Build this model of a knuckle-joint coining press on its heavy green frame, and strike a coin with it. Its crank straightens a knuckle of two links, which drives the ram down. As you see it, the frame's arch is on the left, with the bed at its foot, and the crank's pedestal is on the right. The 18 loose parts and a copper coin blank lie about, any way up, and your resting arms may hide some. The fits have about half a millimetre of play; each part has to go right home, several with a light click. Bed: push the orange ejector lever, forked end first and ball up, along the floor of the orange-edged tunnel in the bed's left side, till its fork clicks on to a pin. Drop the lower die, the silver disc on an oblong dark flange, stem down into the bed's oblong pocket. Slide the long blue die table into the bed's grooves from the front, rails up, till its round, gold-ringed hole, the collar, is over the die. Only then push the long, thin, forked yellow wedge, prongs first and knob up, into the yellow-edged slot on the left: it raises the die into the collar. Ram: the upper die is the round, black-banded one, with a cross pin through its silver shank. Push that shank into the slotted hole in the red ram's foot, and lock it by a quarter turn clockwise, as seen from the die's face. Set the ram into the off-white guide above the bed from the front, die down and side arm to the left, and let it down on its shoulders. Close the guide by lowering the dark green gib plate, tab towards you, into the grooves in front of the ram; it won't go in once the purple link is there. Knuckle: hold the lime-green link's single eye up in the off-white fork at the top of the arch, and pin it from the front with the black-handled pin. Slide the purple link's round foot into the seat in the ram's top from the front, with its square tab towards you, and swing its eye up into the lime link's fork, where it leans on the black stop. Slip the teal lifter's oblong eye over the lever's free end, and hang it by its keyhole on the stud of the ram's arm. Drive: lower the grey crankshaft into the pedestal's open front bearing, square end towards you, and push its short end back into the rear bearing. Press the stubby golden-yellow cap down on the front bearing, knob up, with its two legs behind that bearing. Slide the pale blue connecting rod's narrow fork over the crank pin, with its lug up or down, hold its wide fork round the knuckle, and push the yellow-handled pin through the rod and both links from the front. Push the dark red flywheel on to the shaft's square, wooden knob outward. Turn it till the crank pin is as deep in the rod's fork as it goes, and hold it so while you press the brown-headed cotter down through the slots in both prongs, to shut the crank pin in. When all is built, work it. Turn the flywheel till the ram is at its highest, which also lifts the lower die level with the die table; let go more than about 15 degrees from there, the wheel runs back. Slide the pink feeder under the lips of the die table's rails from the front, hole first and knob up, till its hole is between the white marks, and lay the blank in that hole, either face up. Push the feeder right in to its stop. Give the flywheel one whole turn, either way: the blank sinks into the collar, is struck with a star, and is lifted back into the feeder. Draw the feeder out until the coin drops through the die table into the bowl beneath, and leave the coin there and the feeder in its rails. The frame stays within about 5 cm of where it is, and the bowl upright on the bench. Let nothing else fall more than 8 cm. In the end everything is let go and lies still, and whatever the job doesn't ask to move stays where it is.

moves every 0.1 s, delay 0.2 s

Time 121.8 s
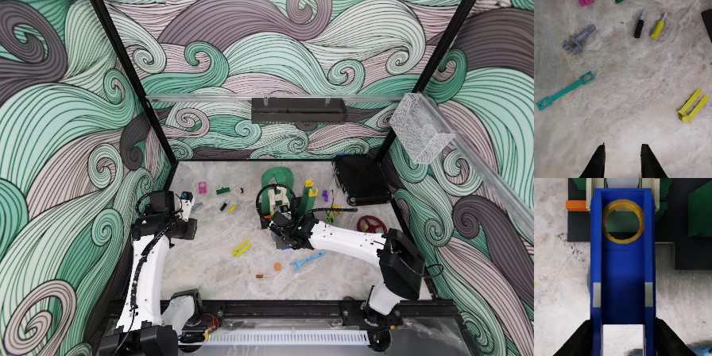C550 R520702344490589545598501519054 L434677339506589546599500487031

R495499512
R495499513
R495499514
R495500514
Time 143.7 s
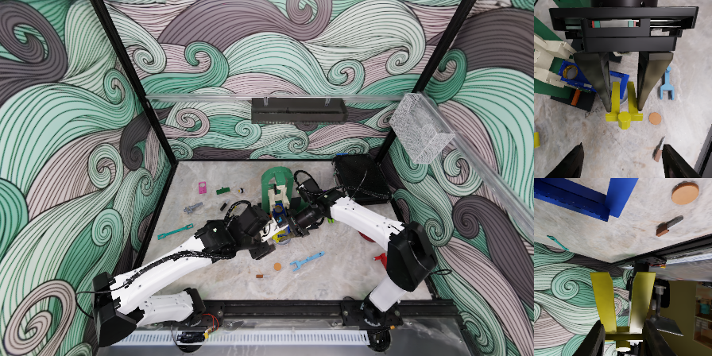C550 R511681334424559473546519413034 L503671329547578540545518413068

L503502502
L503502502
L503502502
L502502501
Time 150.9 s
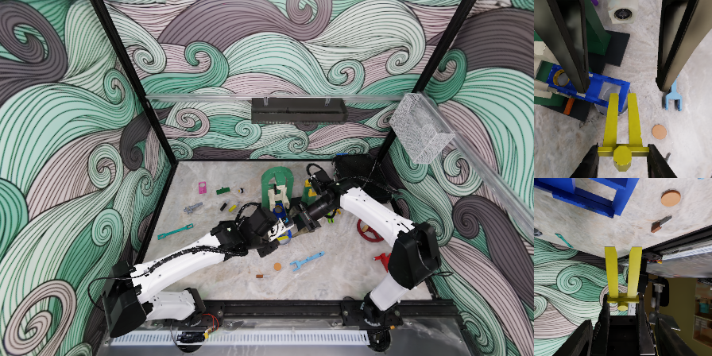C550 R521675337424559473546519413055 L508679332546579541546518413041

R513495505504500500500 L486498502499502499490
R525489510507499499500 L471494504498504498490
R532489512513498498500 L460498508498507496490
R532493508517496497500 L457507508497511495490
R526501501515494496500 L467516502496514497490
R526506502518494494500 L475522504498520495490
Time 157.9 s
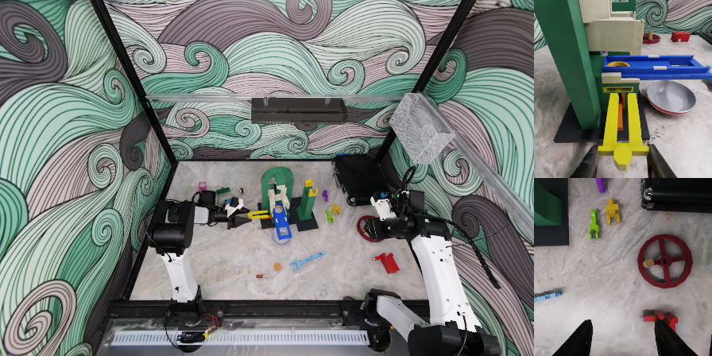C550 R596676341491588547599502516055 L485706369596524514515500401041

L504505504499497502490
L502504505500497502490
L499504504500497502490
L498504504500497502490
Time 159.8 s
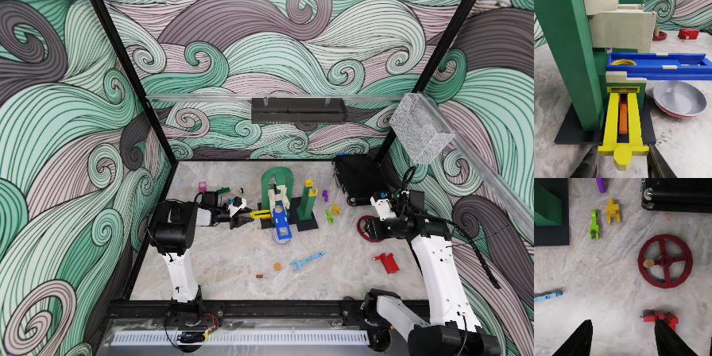C550 R595676341491588547599502516055 L487707371595526517518500402041

L508499502
L508498503
L508498502
L506499501
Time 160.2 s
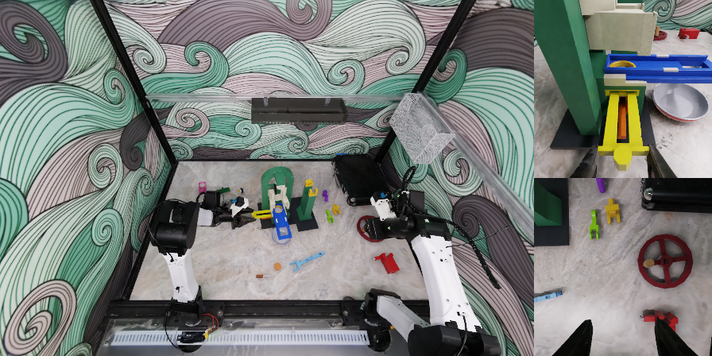C550 R595676341491588547599502516055 L489707371595527517518500402041

L504499501
hold
hold
hold
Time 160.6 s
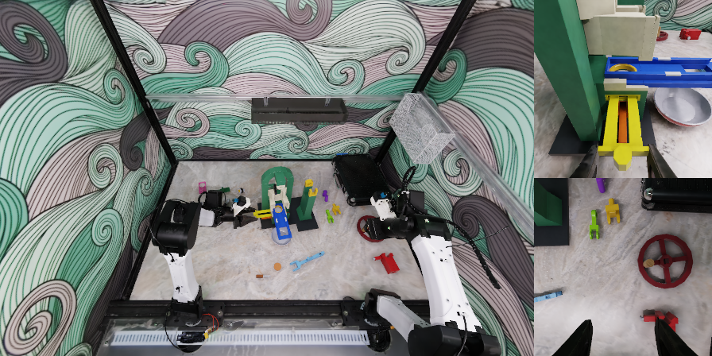C550 R595676341491588547599502516055 L490707371595527517518500402041

L502501501500500500508
L503501501
L504502501
L504503501500500499500
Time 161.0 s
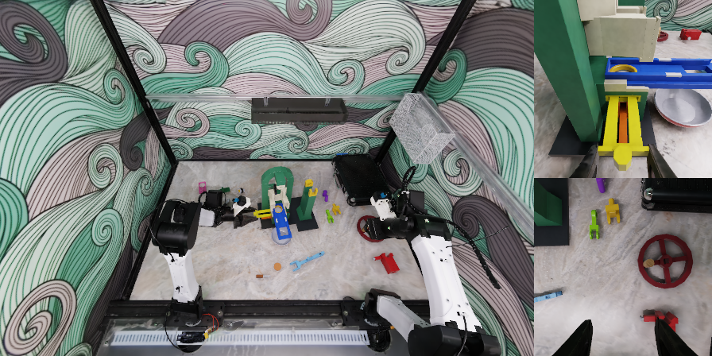C550 R595676341491588547599502516055 L490707371595527517518500402042

L506503501
L509502502
L511502502
L511501502
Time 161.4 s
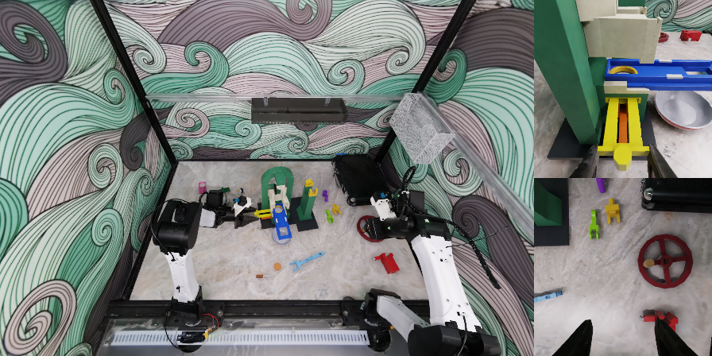C550 R595676341491588547599502516055 L492707371595527518518499402042

L510501502500500500508
L510501502
L507501502
L505500501
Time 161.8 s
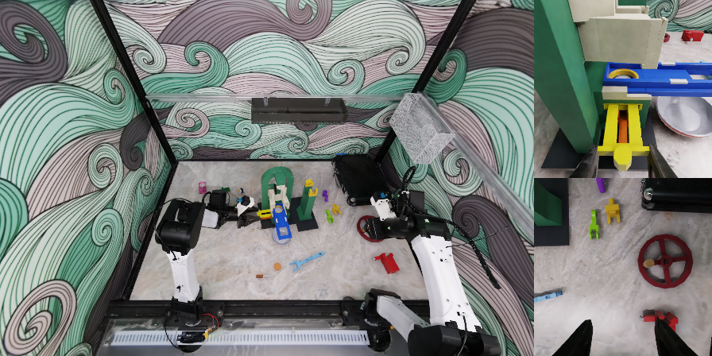C550 R595676341491588547599502516055 L494707372595527518519499402042

L503500501
L502500501
L502500501
L502500501
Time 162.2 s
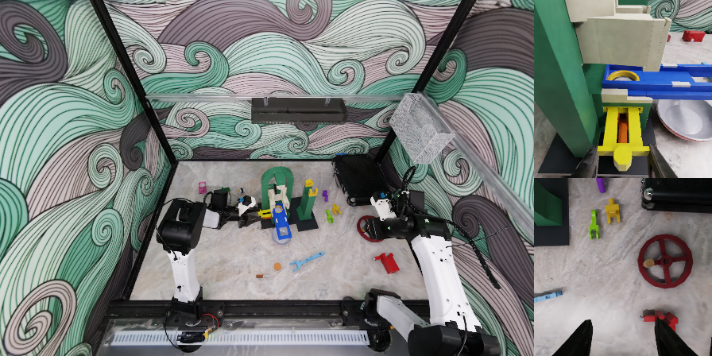C550 R595676341491588547599502516055 L495707372595527518519499402042

L502500501
hold
hold
hold
hold
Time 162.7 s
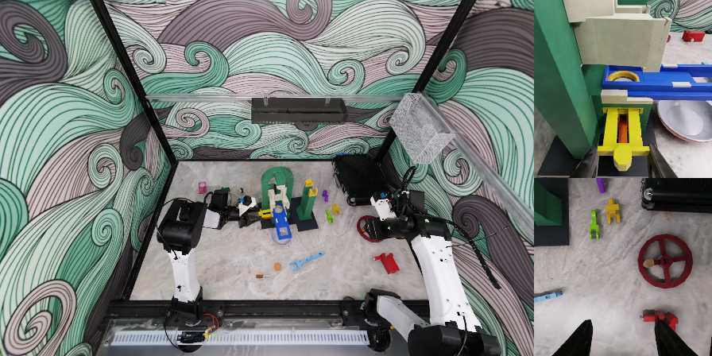C550 R595676341491588547599502516055 L495708372595527518519500402042

L500499500500501500520
L500499500500501500520
L500500500500500500512
hold
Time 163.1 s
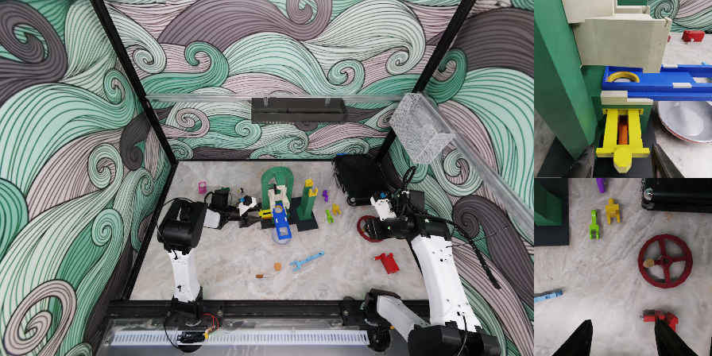C550 R595676341491588547599502516055 L496707372595527518518500402061

L498501499
L498501499
L498501499
L499501499
L499501499
hold
L499501499
hold
L499501498
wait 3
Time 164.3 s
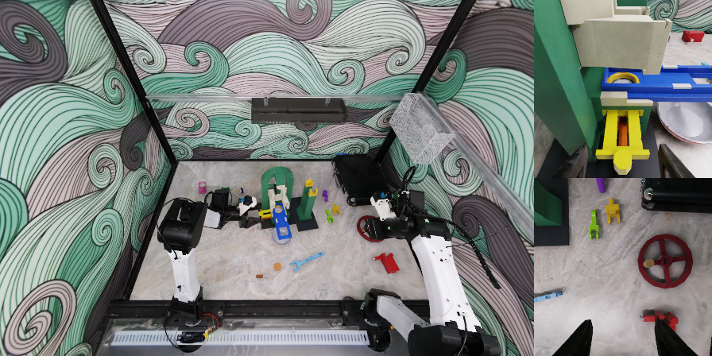C550 R595676341491588547599502516055 L496708372595527517518499402061

hold
L498499500
L495498500
L492497500
L488496500
L485494500
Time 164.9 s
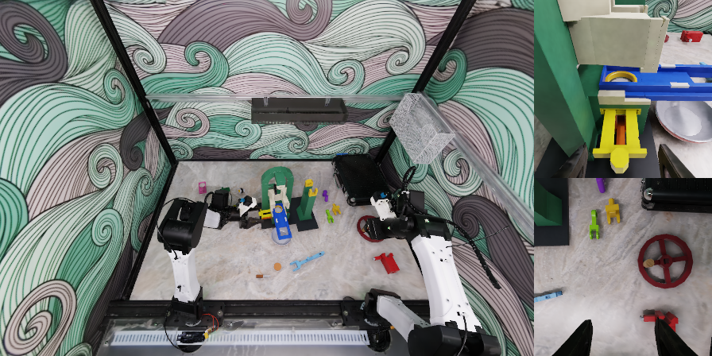C550 R595676341491588547599502516055 L496708371595527517518498402061

L484491499
L484488498
L483485498503501499500
L477482496504500499460
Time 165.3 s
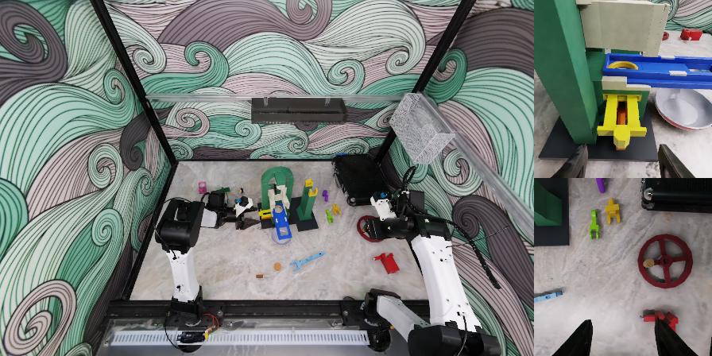C550 R595676341491588547599502516055 L491709371595528517519496402061

L471480495505500498460
L474478493508498496460
L481478490509498494478
L492484488508498493490
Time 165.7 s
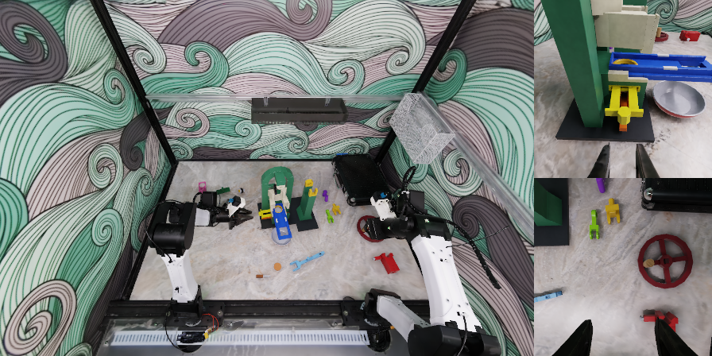C550 R595676341491588547599502516055 L482705370594526520521498402011

L498485493507498492500
L501484503508497493500
L502481510509496494500
L507489515507497496500
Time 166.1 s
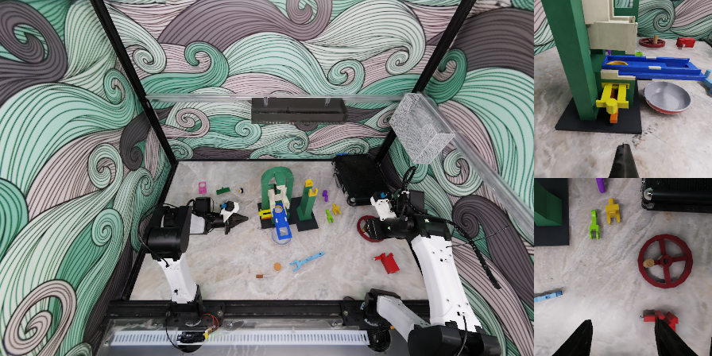C550 R595676341491588547599502516055 L481705365595519523523499403000

L510500514503498497500
L511508513
L510506512500498499500
L509501513502497500500
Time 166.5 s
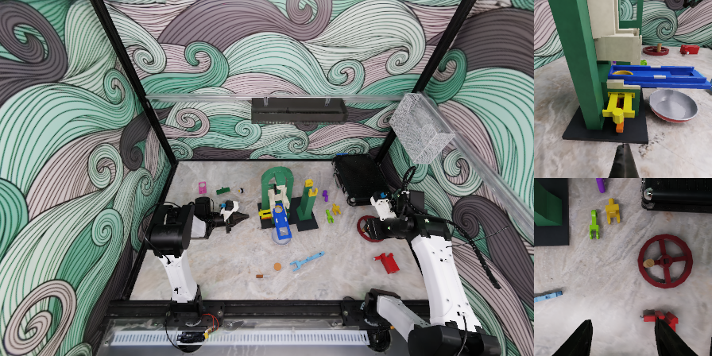C550 R595676341491588547599502516055 L483705367596515524524500403000

L509497513503497500500
L509497513503497500500
L509498513502497500500
L509498513502497501500
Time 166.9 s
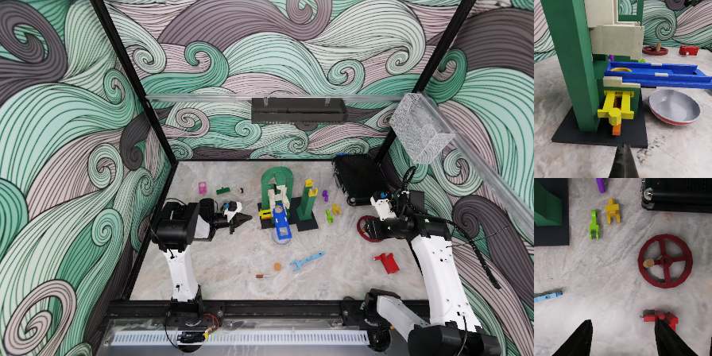C550 R595676341491588547599502516055 L486707367596514523524498403000

L509498513503497501500
L506497512503497501500
L503498512503497501500
L501497511503497501500
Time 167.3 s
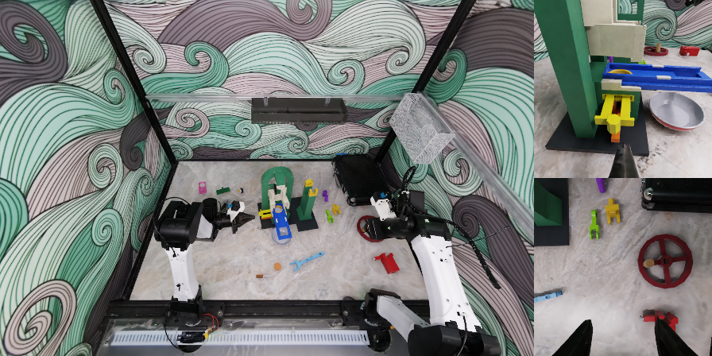C550 R595676341491588547599502516055 L488707368596515523524498403000

L501497511503497501500
L501497510502497500500
L501497510502497500500
L501498508502498500500
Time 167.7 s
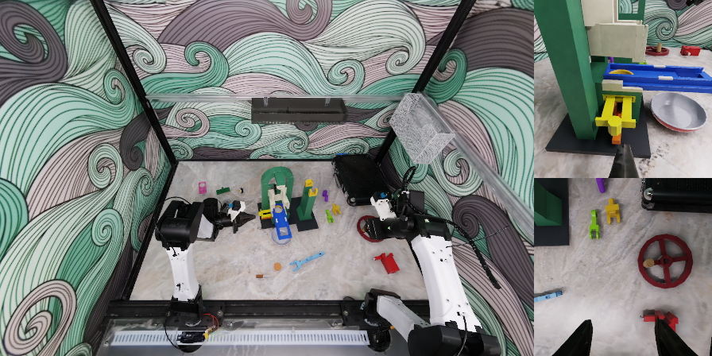C550 R595676341491588547599502516055 L488707369596515524524498403000

L501498505
L500499503
hold
hold
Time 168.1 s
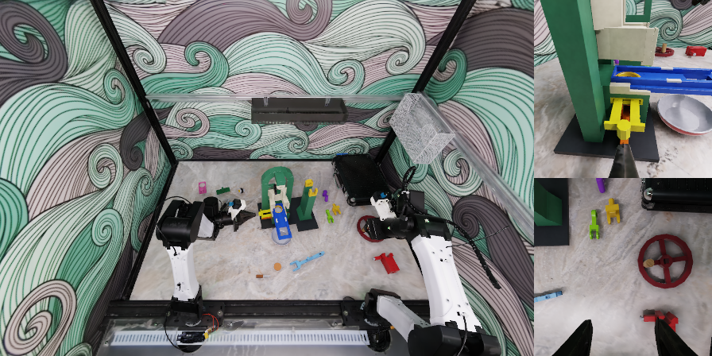C550 R595676341491588547599502516055 L489706371596514526526500403000

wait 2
L503500500
L505500500
L508500500
L509500501
L507500502
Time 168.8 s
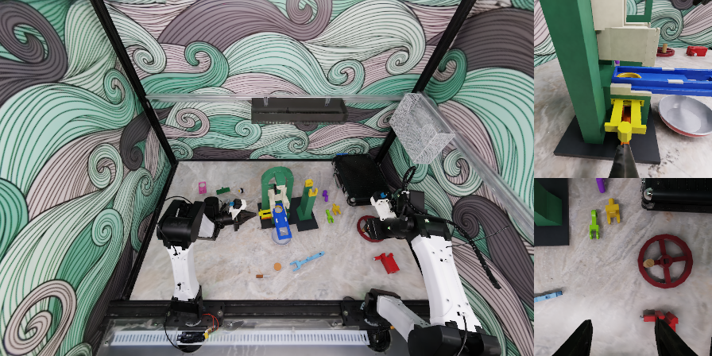C550 R595676341491588547599502516055 L490706371596514525526500403000

L506500502
L505499502
L506499502
L507499502
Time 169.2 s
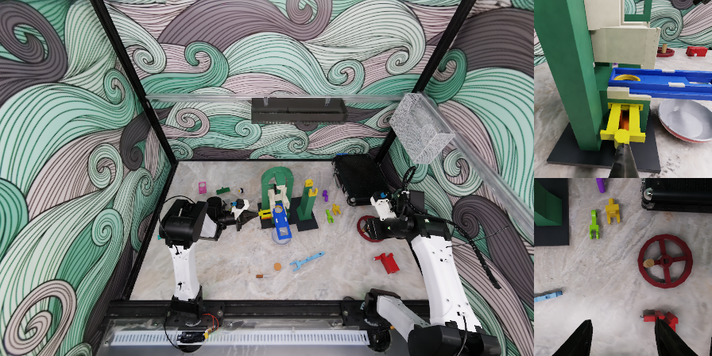C550 R595676341491588547599502516055 L492707371596515525526500403000

L507499502
L507499502
L508499502
L509499501
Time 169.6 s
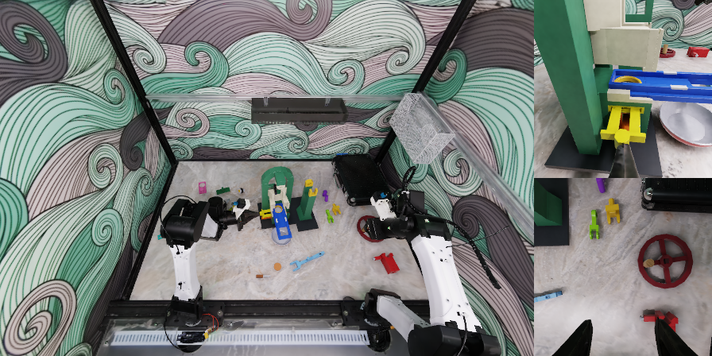C550 R595676341491588547599502516055 L493707372596515526526499403000

L509499502
L508499502
L508499502
L508499502
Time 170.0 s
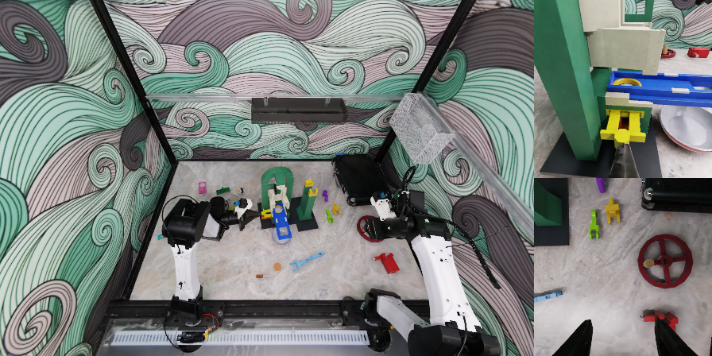C550 R595676341491588547599502516055 L495707372596515525526499403000

L508499502
L509498502
L508498502
L508498503
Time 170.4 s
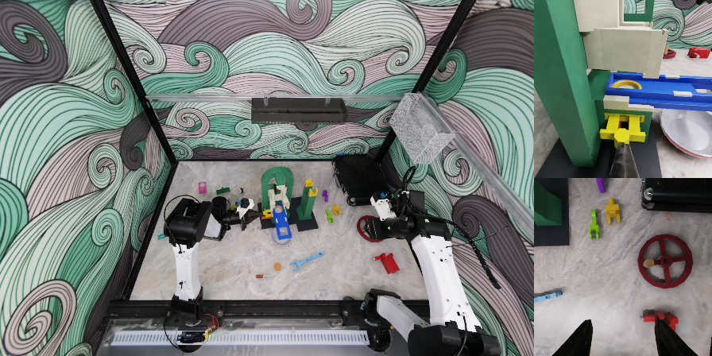C550 R595676341491588547599502516055 L497707372596515525526499403000

L508498503
L508498503
L509497503
L508497503
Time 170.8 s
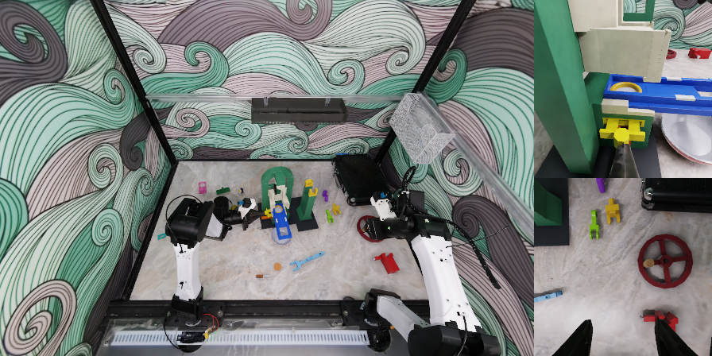C550 R595676341491588547599502516055 L499707372596515525526499403000

L508497503
L508498503
L508498503
L507497502
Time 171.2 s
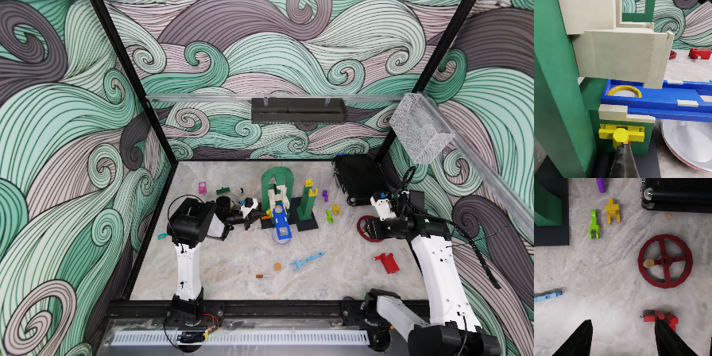C550 R595676341491588547599502516055 L501707372596515525526499403000

L507496501502500500500
L506495500503501499500
L507495499503501499500
L508494499503502499500
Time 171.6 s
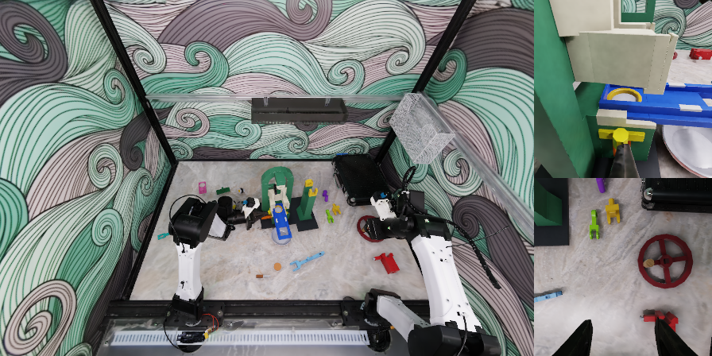C550 R595676341491588547599502516055 L502707373596515525526499403000

L509493498504502499500
L509493498504502499500
L509493498504502499500
L509493498504502499500
L509493498504502499500
L509493498504502499500
L509494498504502499500
L509494498504502499500
L509493498504502499500
L509493498504502499500
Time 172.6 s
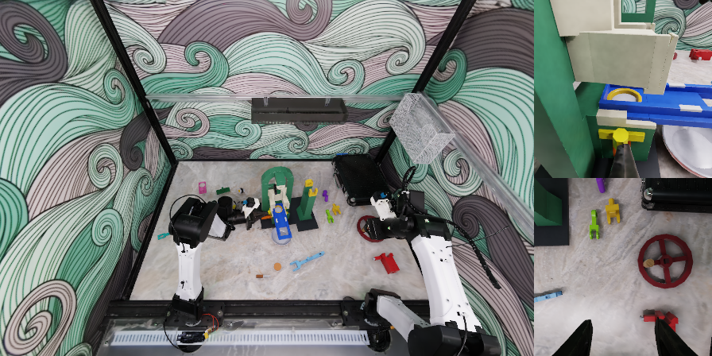C550 R595676341491588547599502516055 L502707373596515525526499403000

L509493498504502499500
L509493498504502499500
L509493498504502499500
L509494498504502500500
L503495501503500500500
L499497503502499500500
L498498503
L495498502
L492498502
L492498502
L489498501
L488498499
L485498499
L484498498
L487499496
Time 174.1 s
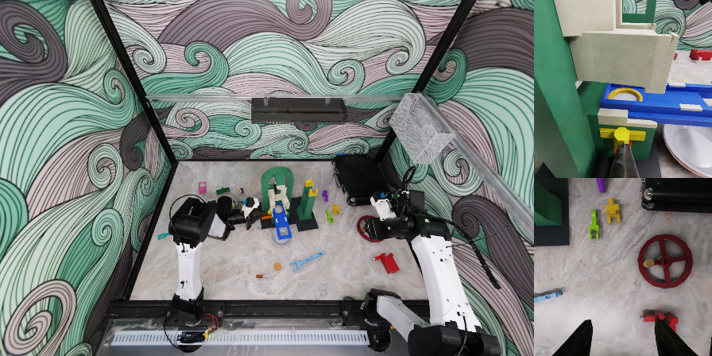C550 R595676341491588547599502516055 L501707373596514526526499403000

L490499495
L492499495
L493498495
L493498496
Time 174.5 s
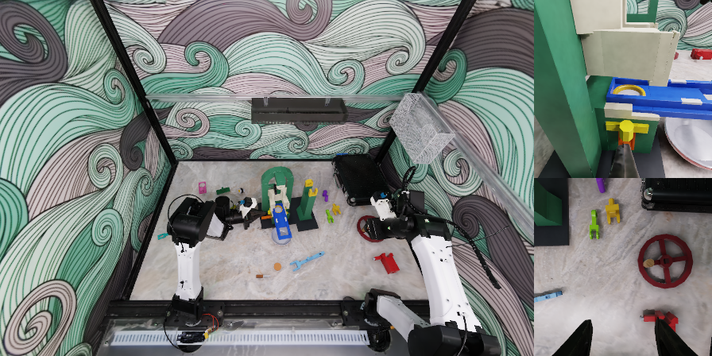C550 R595676341491588547599502516055 L499707373596514526526499403000

L492499496
L494497497
L496496498
L499496499
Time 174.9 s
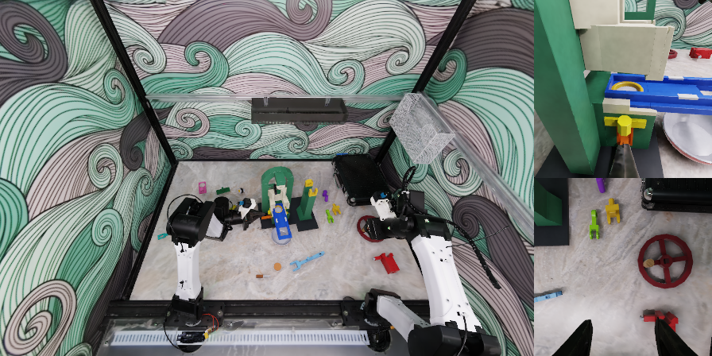C550 R595676341491588547599502516055 L497708373596514526526500403000

hold
hold
hold
hold
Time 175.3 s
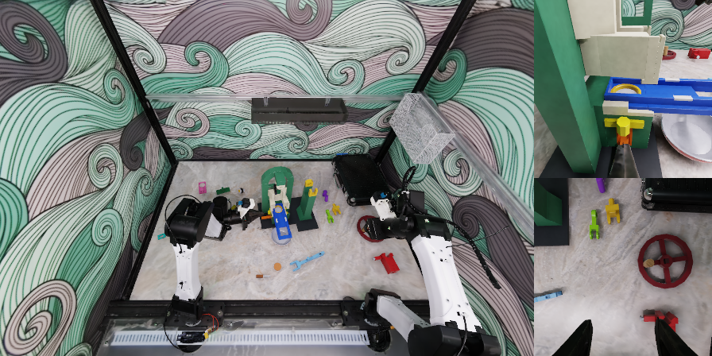C550 R595676341491588547599502516055 L497706372596514525525501403000

hold
hold
R505504497496501498518 L486497505498496502500
R510509493493501497518 L472495509496492503500
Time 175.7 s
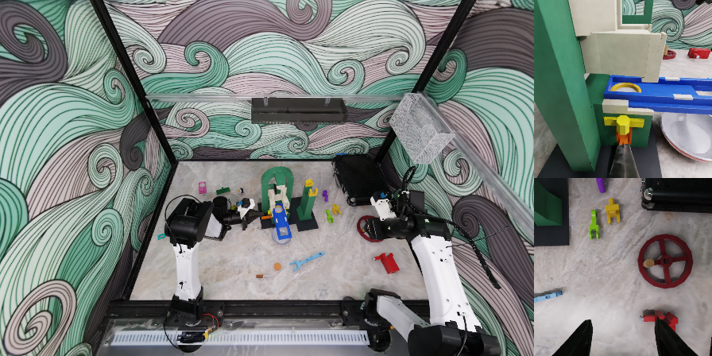C550 R595676341491588547599502516055 L497707372596514525525500403000

R510508494493501497510 L474495508496493503500
R512520493491500496500 L477495510494491504500
R512531493490499495500 L483497511491490505500
R514540492488498494500 L483496514490488505500
